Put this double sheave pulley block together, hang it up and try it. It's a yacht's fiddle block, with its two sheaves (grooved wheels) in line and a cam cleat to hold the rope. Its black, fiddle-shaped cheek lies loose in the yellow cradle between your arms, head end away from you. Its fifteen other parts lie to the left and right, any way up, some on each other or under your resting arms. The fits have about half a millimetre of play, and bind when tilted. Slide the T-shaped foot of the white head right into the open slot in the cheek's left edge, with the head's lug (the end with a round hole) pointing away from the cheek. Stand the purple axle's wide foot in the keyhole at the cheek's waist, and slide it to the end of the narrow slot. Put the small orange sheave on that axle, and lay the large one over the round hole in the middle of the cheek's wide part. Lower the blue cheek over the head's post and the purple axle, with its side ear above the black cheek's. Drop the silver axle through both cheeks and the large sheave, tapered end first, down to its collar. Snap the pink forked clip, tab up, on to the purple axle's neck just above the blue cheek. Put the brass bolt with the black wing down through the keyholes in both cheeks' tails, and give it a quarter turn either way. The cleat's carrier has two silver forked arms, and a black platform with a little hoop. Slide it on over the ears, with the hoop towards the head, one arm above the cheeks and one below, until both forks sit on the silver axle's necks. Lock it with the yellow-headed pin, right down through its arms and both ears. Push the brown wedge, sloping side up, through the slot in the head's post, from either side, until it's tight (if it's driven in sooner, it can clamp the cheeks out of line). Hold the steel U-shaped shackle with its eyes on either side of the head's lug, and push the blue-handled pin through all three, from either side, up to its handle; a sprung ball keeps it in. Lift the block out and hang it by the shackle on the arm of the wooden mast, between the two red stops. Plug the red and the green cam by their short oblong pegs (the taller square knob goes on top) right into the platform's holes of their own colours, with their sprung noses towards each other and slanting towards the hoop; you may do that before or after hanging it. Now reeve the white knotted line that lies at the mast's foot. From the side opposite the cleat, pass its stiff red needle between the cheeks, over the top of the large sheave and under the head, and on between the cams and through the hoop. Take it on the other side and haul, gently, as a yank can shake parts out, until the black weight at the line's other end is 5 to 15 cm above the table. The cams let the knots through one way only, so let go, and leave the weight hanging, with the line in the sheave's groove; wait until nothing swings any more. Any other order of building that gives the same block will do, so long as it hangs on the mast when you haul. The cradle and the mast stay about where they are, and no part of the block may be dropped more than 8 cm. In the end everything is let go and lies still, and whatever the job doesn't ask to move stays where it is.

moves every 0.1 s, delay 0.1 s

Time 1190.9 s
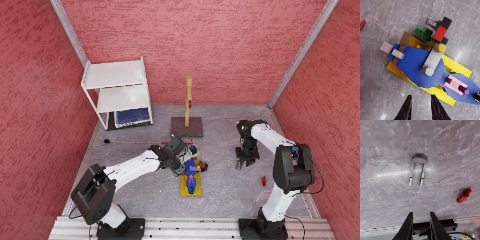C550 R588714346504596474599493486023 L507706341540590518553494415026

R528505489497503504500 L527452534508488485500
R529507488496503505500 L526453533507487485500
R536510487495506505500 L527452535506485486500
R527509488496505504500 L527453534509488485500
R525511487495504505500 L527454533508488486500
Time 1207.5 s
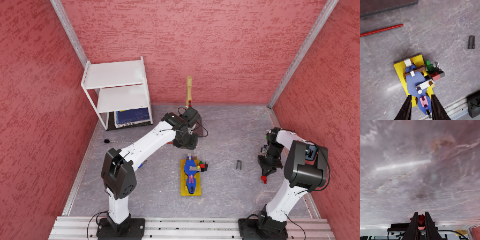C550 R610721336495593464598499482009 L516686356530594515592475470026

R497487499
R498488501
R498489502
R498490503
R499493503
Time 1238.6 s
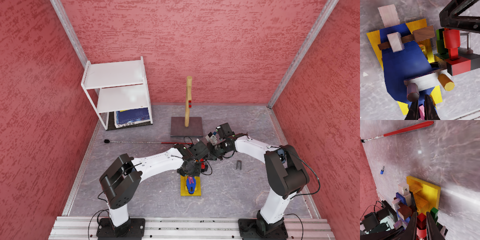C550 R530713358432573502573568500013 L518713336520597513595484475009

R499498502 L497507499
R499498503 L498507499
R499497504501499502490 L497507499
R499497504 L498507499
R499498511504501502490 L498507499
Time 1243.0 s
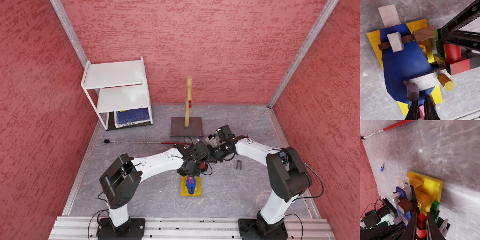C550 R530713354432573501573568499013 L518713336520597513595484475009

R500501496 L498507499
R500501496 L497507499
R500501496 L497507499
R500501496 L498507499
R500501496 L497507499
R500501496 L497507499
R500501496 L498507499
R500501496 L497507499
R500501496 L497507499
R500501496 L497507499
R500501497 L498507499
R500501497498498499500 L497507499
R501501498 L497507499
R503501499497498499500 L497507499
R502501500498498499500 L497507499
R502501500497498499500 L498507499
R502501500497497499500 L498507499
R502502501497497499500 L497507499
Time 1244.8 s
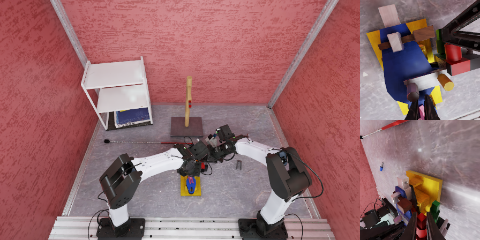C550 R530713354433574499574567499013 L518713336520597513595484475009

R502502501498497499500 L497507499
R502502501498497500500 L498507499
R501502499498497500500 L498507499
R500503496498498500500 L497507499
R500503494497499500500 L498507499
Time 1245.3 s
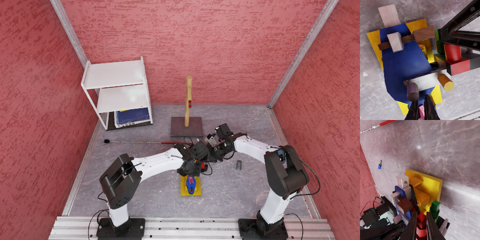C550 R530713354433574496574567500013 L518713336520597513595484475009

R501503493497499500500 L498507499
R501503493497499500500 L498507499
R501503493497499500500 L498507499
R501503493497499500500 L497507499
R501503493497499500500 L497507499
R501503493497499500500 L498507499
R501503493497499500500 L498507499
R501503493497499500500 L497507499
R501503493497499500500 L498507499
R501503493496500500500 L498507499
R501503493496500500500 L497507499
R501503493496500500500 L497507499
R501503493496500500500 L498507499
R501503493496500500500 L498507499
R500502496498500500490 L498507499
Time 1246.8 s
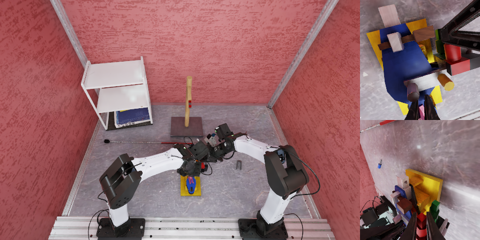C550 R530713354433574496574567501013 L518713336520597513595484475009

R500500499500500500490 L497507499
R500501499500500500495 L497507499
R500501499500500500495 L498507499
R500501499500500500510 L498507499
R500501499500500500510 L497507499
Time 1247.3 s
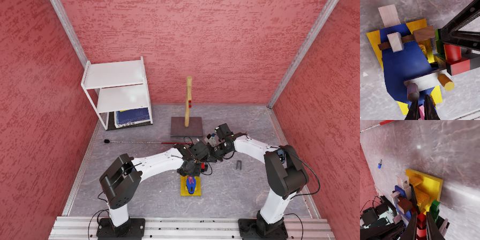C550 R530713354433574496574567501014 L518713336520597513595484475009

R500501500500500500507 L498507499
L497507499
L497507499
L498507499
R504496502 L498507499
R509493503 L497507499
R513487504 L500496501499500501500
R518482504 L502485502500500500500
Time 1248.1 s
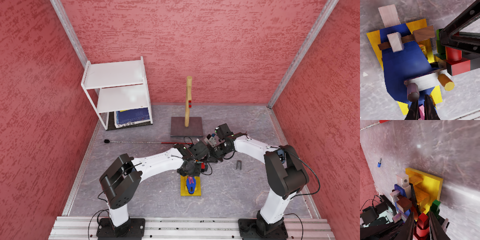C550 R530713353433574495574567501021 L518713336520597513595484475009

R527478505502504496500 L503478502506504497500
R536475507504506493500 L503470502512507494500
R530477515509506493500 L501467502519510492500
R523483522511505495500 L499463505524511490500
R513489526513503496500 L503462508528511488500
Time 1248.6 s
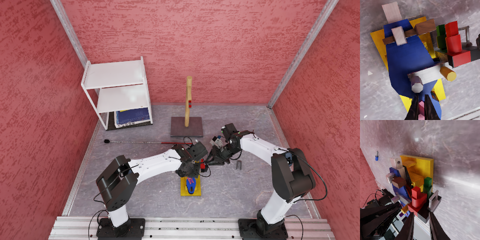C550 R538709347435575488576564493021 L515711334521596518593486466009

R509490529514503497500 L505463513530511487500
R522494532518506490500 L506467515532510487500
R536498534520510484500 L507468516532509487500
R546501531521512479500 L507470516533508486500
R552505528519513476500 L508470516534507485500
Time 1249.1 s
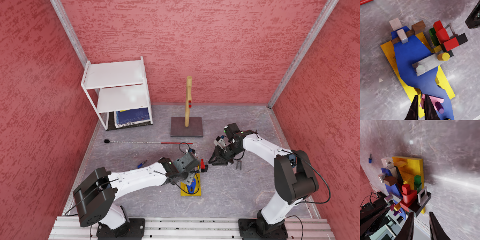C550 R545710348443582494582556492021 L512709333532586539586491450009

R554508527518514474520 L507472516534506485500
R556509527517515473520 L508472516533505485500
R557508526517515473511 L507476515530503486500
R558506528518516473500 L506479513527502488500
R543500530517513479500 L509474513522501488500
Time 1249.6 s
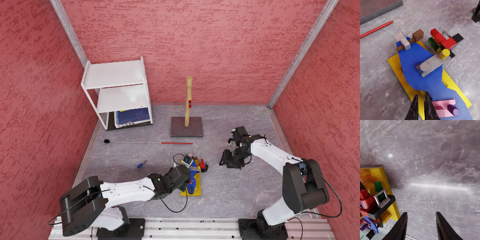C550 R562716347470595504594531487040 L509713334542570558580501441009

R541499531517512481500 L514472514518500486500
R539498531517512482500 L515476514515499486500
R540498529516512482500 L512484511512499488500
R532494529515510486500 L510485509510499491500
R528492529516509487500 L511478508509499491500
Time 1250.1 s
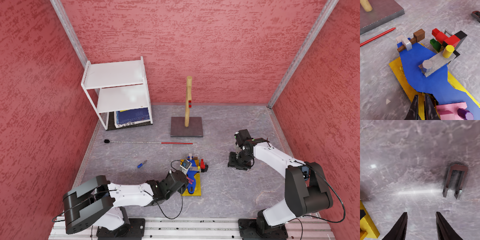C550 R572719347486599509597515481040 L509715335545563564580504440009

R527492529516509488500 L512473509508499490500
R527493527515509489500 L511474508507499491500
R525492528515509490500 L510475507507499491500
R523491528515509490500 L510475507507499491500
R522490527515509491500 L510476507506499491500
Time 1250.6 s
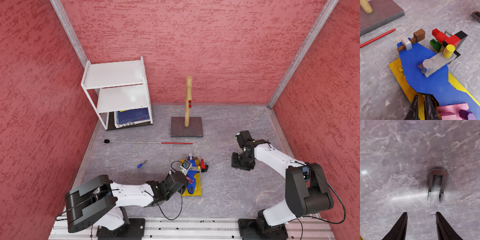C550 R577721348496599512597506479040 L510715336546561565580504440009

R522490527515509491500 L509478507505499492500
R522490526514508491500 L508480506505499492500
R519489527514508492500 L506485505504499494500
R516489526514507494500 L503492503502499497500
R514489526513507495500
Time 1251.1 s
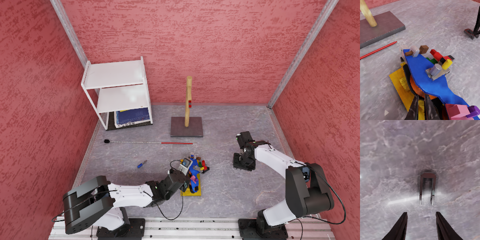C550 R580721348503599514597501476040 L512709338550553569580501440009

R513489525513506495500 L499502500
R513488526513506496500 L499502500
R513488525513506496500 L499502499
R510489523512505496500 L500502499
R506491518509503497500 L500502499
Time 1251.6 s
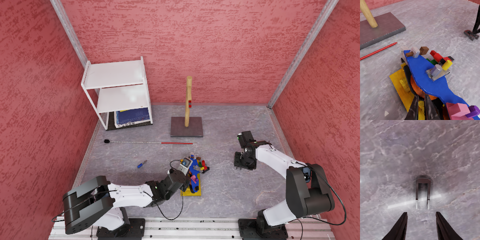C550 R583720350505598518596500473040 L512709338550553569580501440009

R503494513506502498500 L499502499
R501496508504501499500 L499502499
R500497505
R499498503
R499499501
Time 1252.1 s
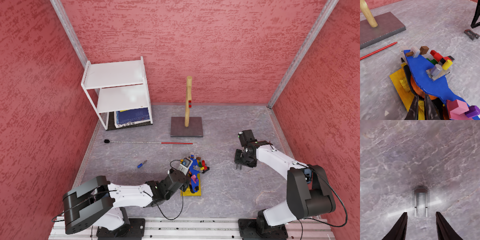C550 R584719354509596525596499471040 L512709338550553569580501440009

hold
hold
hold
hold
hold
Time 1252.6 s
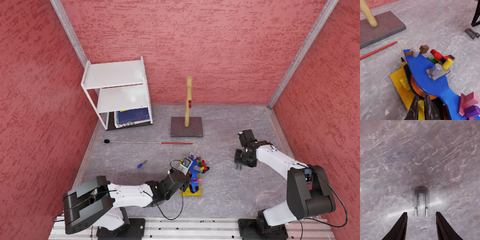C550 R584719354509596525596499471040 L512709338550553568580502441009

L498496501
L495491502500499500500
L499486501
L503485498499501501500
L506493498498501502500
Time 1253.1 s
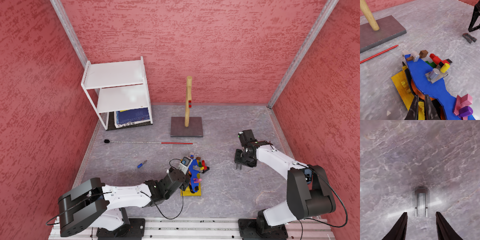C550 R584719354509596525596499471040 L513704338551551569580500441009

L505501498498501503500
L505506498498501504500
L506509498498501504500
L508510499498500504500
L508512499498500504500
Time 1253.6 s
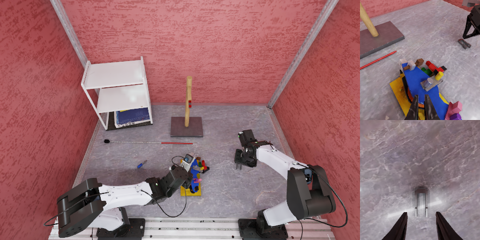C550 R584719354509596525596499471040 L516701338552551569580500440009

L506511499498500503500
L503510499498500503500
L501509499
L500509499
L499511499498499503500
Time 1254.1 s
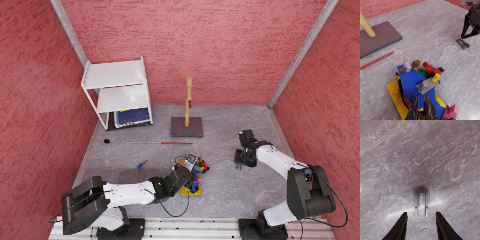C550 R584719354508596525596499471040 L518701338552552568579501439009

L499511499498499503500
L499509499
L499505500
hold
hold
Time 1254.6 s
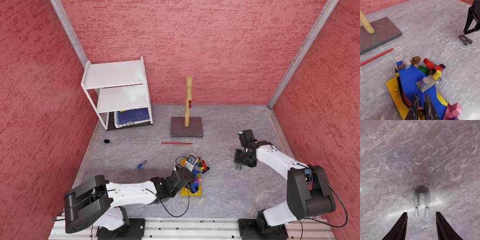C550 R584719354508596525596500471040 L517704338550554568580502440009

hold
L499503501
L498507503
L497508503
L496508502
L494508500
L492510500
L491511500
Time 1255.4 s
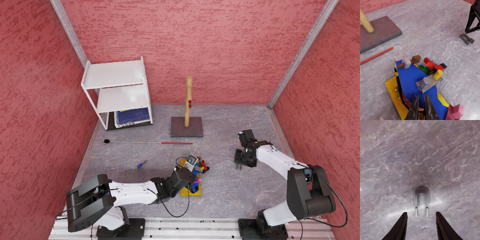C550 R584719354508596525596499471040 L517706338549554568580502440009

L491510500
L492511499
L492511499
L493510499
L493511499
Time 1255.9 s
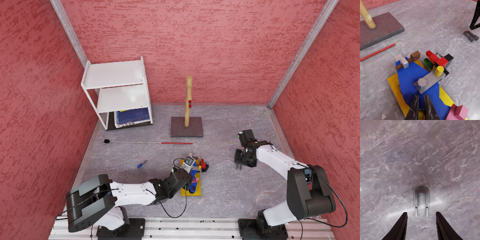C550 R584719354508596525596499471040 L515708339549554568581501441009

L493511499
L493512499
L494511499
L495510498
L495509497
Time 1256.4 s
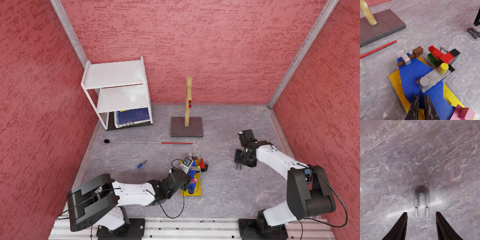C550 R584719354508596525596499471040 L513711339549554568581501441009

L495509497499502501500
L495509497
L495510497499502503500
L495510497499502503500
L495510497499502503500
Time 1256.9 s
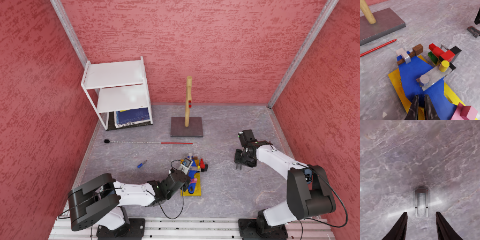C550 R584719354508596525596499471040 L513712338549554568581501441009

L495509497499502502500
L495509497499502502500
L494509497499502502500
L494509497499502503500
L495509497498502503500
L495509497498501503500
L495509497498501503500
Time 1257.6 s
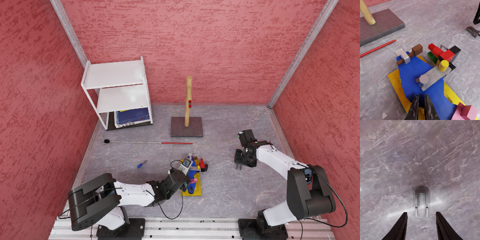C550 R584719354508596525596499471040 L513712339550554568580501440009

L495508497498500503500
L495508497498500503500
L495508497498500503500
L495508497498500503500
L495508497498500503500
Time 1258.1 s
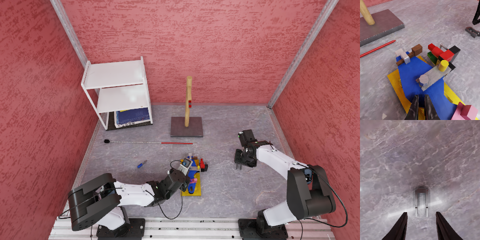C550 R584719354508596525596499471040 L513712338551553568580501440009

L495508497498500504500
L496507498498500503500
L496506498498500503500
L496506498498500503500
L496506498498500503500
L496506498498499503500
L496506498499499503500
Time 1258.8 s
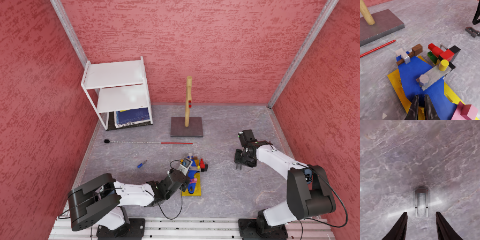C550 R584719354508596525596499471040 L512712338551553568580501440008

L497506498499500503500
L497506498
L497506498
L497506498
L497506498
L497506498
R500508503 L497506498
R501515505 L497506498
R501516505 L497506498
R502520504499500500505 L497506498
R502522502498500500505 L497506498
